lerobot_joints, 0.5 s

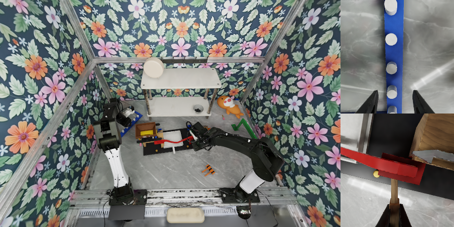R joints 40 95 60 -39 4 18, 277 -95 70, 25 12 -96, 36 -93 -2, 11. L joints 15 129 105 -57 13 47, 470 389 55, 19 -17 -97, -56 -83 4, 48. Camera -125 84 908, 63 -1 -78, -2 -100 0
{"right_j1.pos": 39.8, "right_j2.pos": 94.9, "right_j3.pos": 60.3, "right_j4.pos": -39.0, "right_j5.pos": 3.9, "right_j6.pos": 18.0, "right_grip.pos": 12, "left_j1.pos": 14.8, "left_j2.pos": 129.2, "left_j3.pos": 105.4, "left_j4.pos": -56.9, "left_j5.pos": 13.4, "left_j6.pos": 47.0, "left_grip.pos": 51}

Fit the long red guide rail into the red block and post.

{"right_j1.pos": 40.2, "right_j2.pos": 95.3, "right_j3.pos": 60.7, "right_j4.pos": -38.5, "right_j5.pos": 6.3, "right_j6.pos": 22.4, "right_grip.pos": 0, "left_j1.pos": 14.8, "left_j2.pos": 129.2, "left_j3.pos": 105.4, "left_j4.pos": -56.8, "left_j5.pos": 13.4, "left_j6.pos": 47.0, "left_grip.pos": 52}
